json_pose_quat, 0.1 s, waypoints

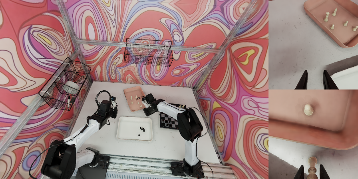R 383 -48 36, 26 18 -95, 56 -83 -1, 23. L 336 218 134, 73 -19 -66, -25 -97 0, 22. Camera -93 53 882, 65 3 -76, 7 -100 3
{"right": {"position": [0.383, -0.048, 0.036], "rotation": [0.050, -0.943, -0.289, -0.155], "gripper": 0.023}, "left": {"position": [0.336, 0.218, 0.134], "rotation": [0.053, 0.904, -0.114, 0.409], "gripper": 0.022}}

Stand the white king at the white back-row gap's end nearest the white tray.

{"right": {"rotation": [0.052, -0.944, -0.288, -0.153]}, "left": {"position": [0.336, 0.217, 0.134], "rotation": [0.057, 0.903, -0.116, 0.409]}}
